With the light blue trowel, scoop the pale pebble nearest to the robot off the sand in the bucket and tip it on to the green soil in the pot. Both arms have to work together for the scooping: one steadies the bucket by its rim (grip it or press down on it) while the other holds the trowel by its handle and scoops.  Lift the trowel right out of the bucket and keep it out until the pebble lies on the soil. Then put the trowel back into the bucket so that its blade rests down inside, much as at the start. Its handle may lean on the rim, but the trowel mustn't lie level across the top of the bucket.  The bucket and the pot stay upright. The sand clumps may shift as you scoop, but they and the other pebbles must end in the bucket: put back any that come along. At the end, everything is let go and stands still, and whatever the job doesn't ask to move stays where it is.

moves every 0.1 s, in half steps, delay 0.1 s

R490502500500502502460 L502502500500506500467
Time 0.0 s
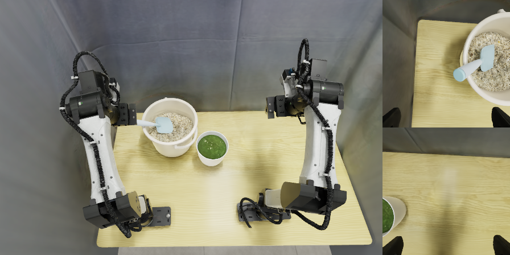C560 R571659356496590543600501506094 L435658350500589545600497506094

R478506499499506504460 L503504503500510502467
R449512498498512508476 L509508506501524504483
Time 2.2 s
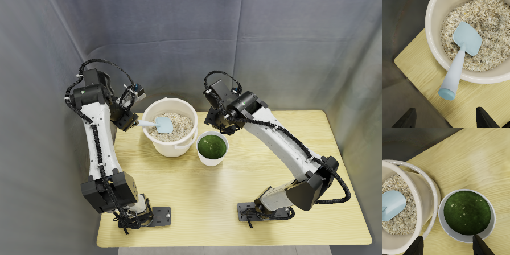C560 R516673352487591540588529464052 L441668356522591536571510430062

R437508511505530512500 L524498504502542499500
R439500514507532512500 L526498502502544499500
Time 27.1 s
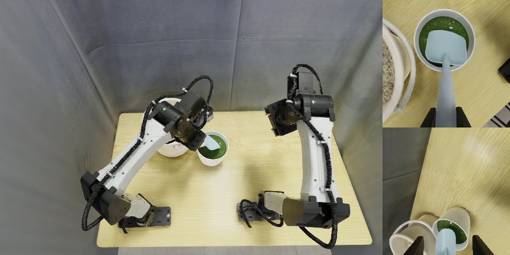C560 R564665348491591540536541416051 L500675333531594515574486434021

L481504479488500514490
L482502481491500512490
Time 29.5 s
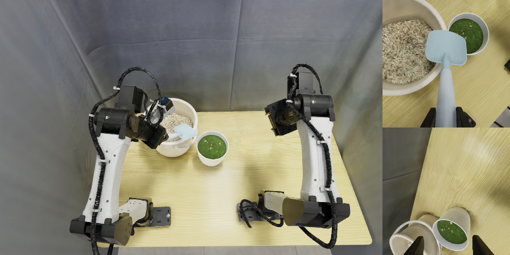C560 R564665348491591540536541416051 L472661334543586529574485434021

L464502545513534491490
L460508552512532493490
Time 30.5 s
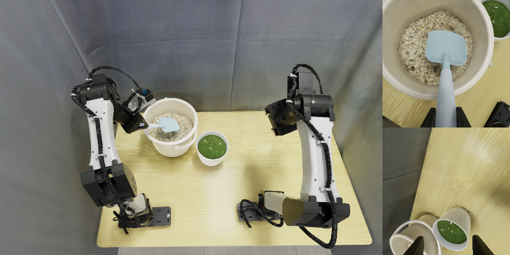C560 R564665348491591540536541416051 L454671351547586520558488419021

L496536526507512504490
L496546524503510505490
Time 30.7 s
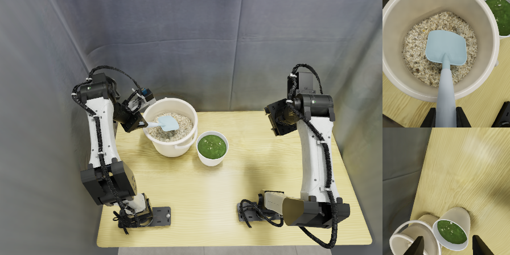C560 R564665348491591540536541416051 L453672353546586521555490417021

L495538521501508504490
L500534518503508503490
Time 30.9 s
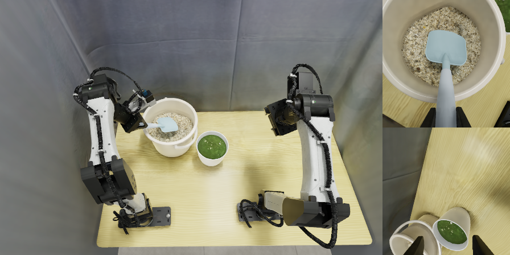C560 R564665348491591540536541416051 L452675354545587520555491417021

L502530515503508503490
L505532512501508502490
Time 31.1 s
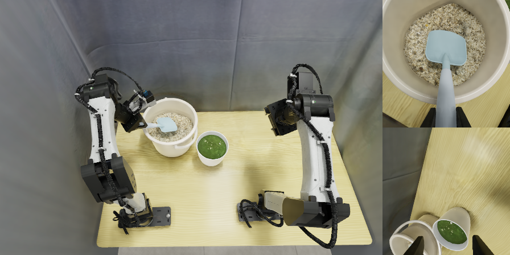C560 R564665348491591540536541416051 L452677355544588520555492417021

L506528510502508500490
L504528509502506499490
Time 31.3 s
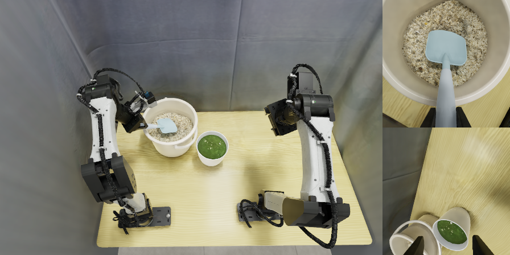C560 R564665348491591540536541416051 L452678355543588519554492416021

L504530509
L504526507
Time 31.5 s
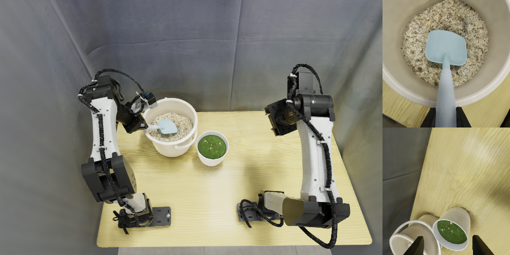C560 R564665348491591540536541416051 L452680355543589519554492416021

L504522507
L506518508
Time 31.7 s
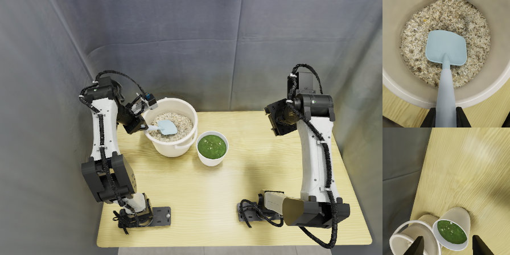C560 R564665348491591540536541416051 L452681355543589518554492416021

L506516508
L507512506
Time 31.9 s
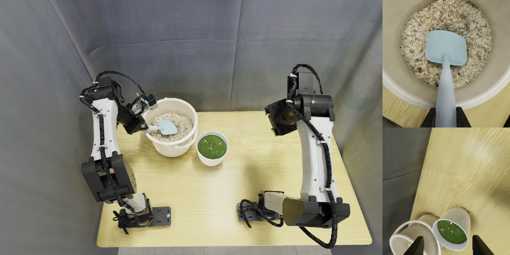C560 R564665348491591540536541416051 L452682355542589519554492416021

L507510504
L505510503
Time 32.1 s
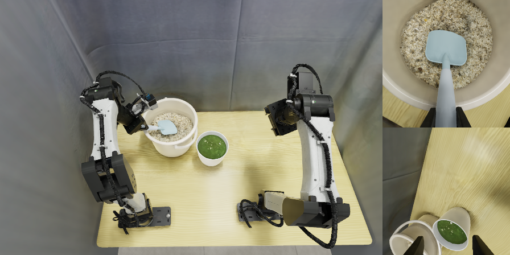C560 R564665348491591540536541416051 L452682356542589519554492416021

L505510503
L505506503
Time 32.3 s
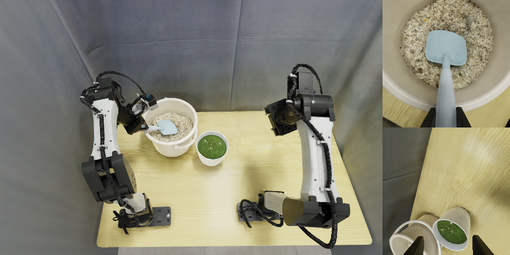C560 R564665348491591540536541416051 L452682356542589519553493416021

L505504503
L506502501
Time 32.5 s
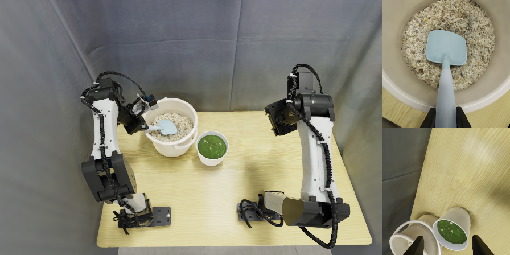C560 R564665348491591540536541416051 L452683356542588520553494415021

L506500501
L506500500
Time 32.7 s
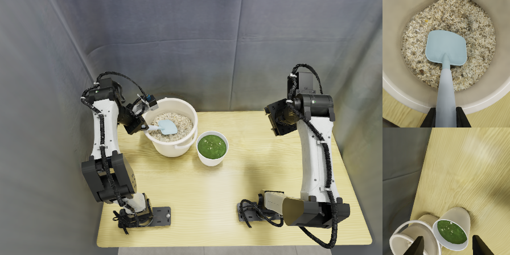C560 R564665348491591540536541416051 L452683356543588520552494415021

L504500499
L504500499
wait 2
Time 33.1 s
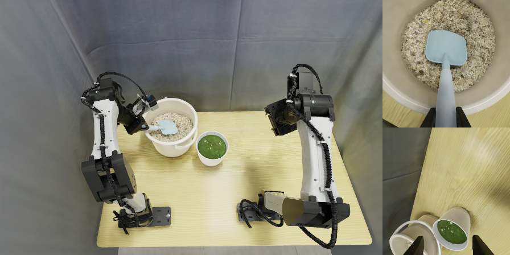C560 R564665348491591540536541416051 L452683357543588520552494415021

hold
hold
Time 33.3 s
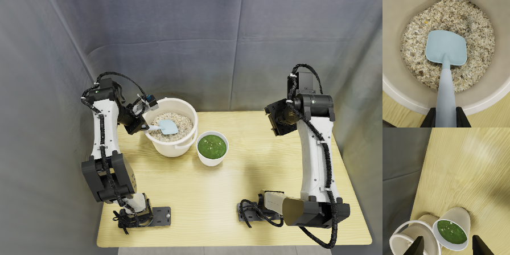C560 R564665348491591540536541416051 L452683357543588520552494415021

hold
hold
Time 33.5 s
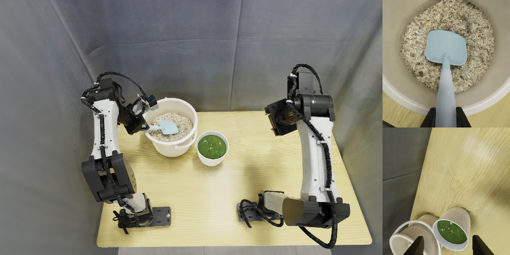C560 R564665348491591540536541416051 L452683357544588520552494415021

hold
hold
L500500500498500501532
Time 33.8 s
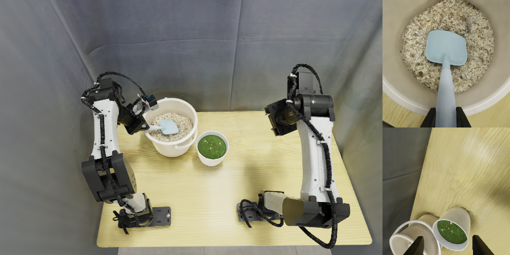C560 R564665348491591540536541416051 L452683357544588520552493415021

L500500500498500501532
L498500500500500502525
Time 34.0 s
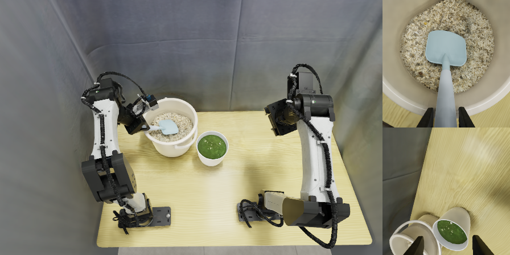C560 R564665348491591540536541416051 L453683357544588519551493414039

L496498499
L496496499
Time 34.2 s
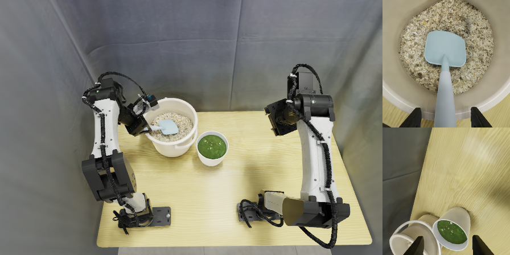C560 R564665348491591540536541416051 L453684357544588519551493414051

L496496499
L496490499
L496482499
L498462501
L499444504
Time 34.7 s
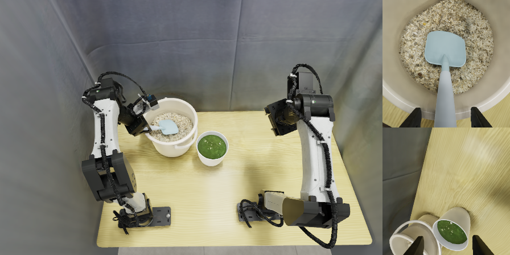C560 R564665348491591540536541416051 L453683357544588519551493414051

L499436504
L503442497494498500500
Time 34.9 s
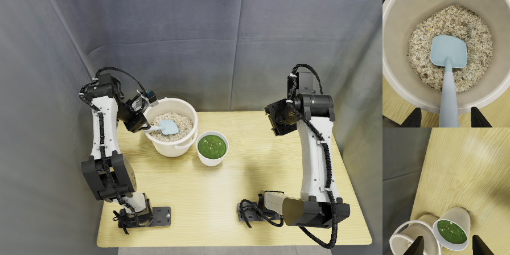C560 R564665348491591540536541416051 L453677358544587522551496414051

L504458491490498500500
L505470487490498500500
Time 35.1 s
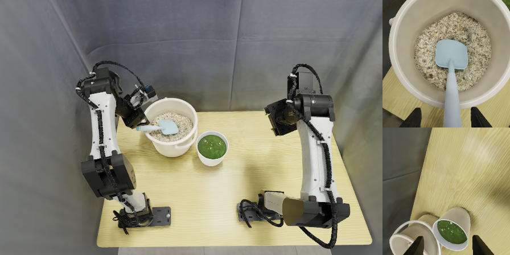C560 R564665348491591540536541416051 L453672360543587523551497414051

L503486486490498500500
L501494488490496500500
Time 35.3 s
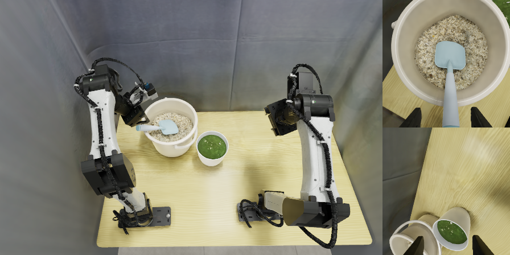C560 R564665348491591540536541416051 L453670359544587522551497414051

L500500492492496500500
L499500496494498500500
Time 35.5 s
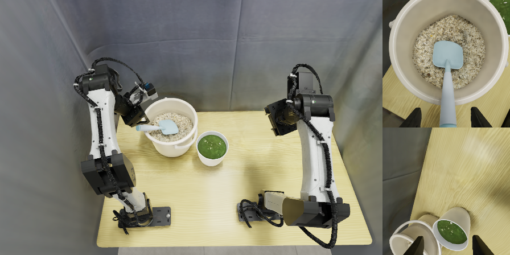C560 R564665348491591540536541416051 L453670358544587521551495414051

hold
hold
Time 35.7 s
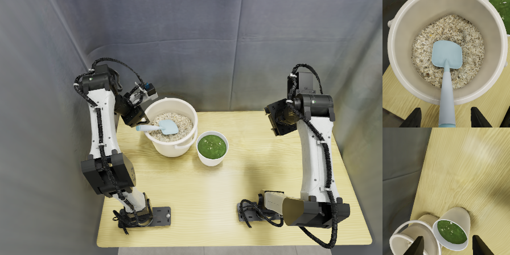C560 R564665348491591540536541416051 L453670358544587520551494414051

hold
hold
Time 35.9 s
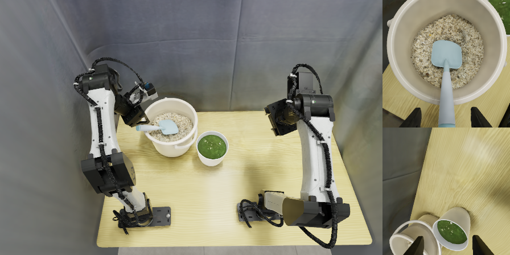C560 R564665348491591540536541416051 L453670358544588520551494414052

hold
hold
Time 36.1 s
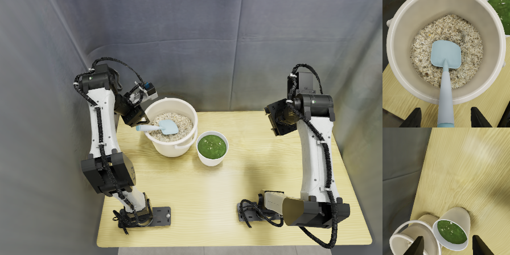C560 R564665348491591540536541416051 L453670358544588519551493414052

hold
hold
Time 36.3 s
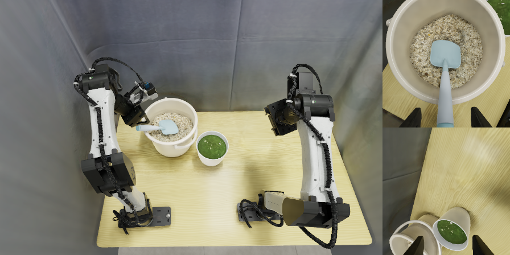C560 R564665348491591540536541416051 L453670358544588519551493414052

hold
hold
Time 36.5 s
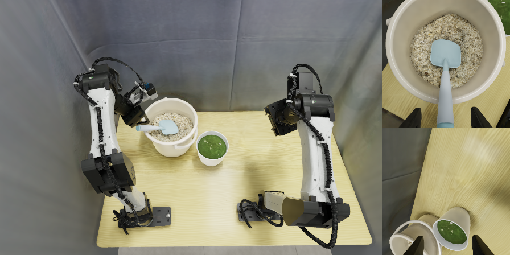C560 R564665348491591540536541416051 L453670358544588519551493414052

hold
hold
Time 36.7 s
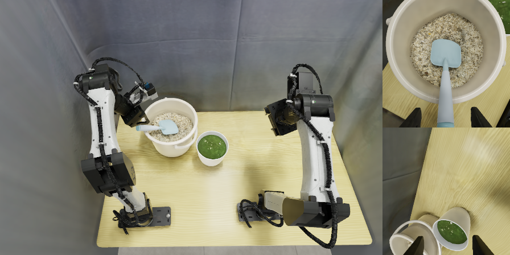C560 R564665348491591540536541416051 L453670358544588519551493415052

hold
hold
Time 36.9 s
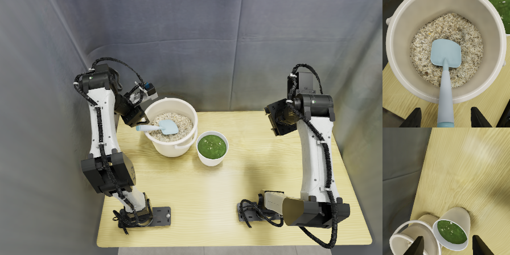C560 R564665348491591540536541416051 L453670358544588519551493415052

hold
hold
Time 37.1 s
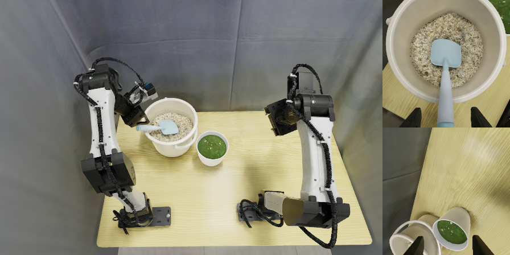C560 R564665348491591540536541416051 L453670358544588519551493415052

hold
hold
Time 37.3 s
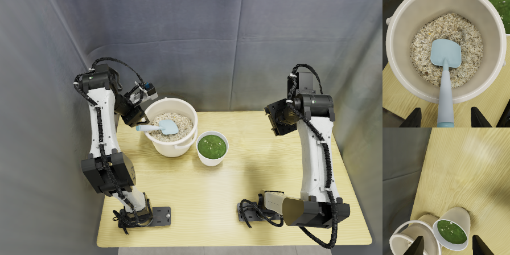C560 R564665348491591540536541416051 L453670358544588519551493415052

hold
hold
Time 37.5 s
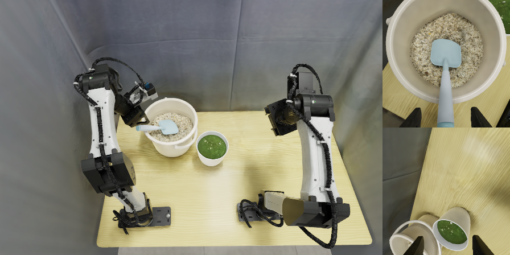C560 R564665348491591540536541416051 L453670358544588519551493415052

hold
hold
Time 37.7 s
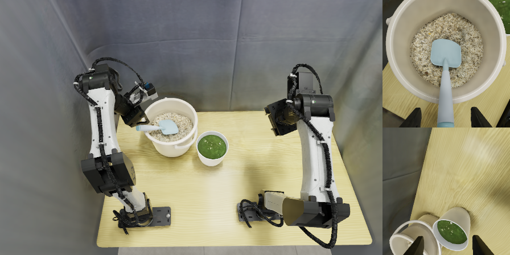C560 R564665348491591540536541416051 L453670358544588519551493415052

done
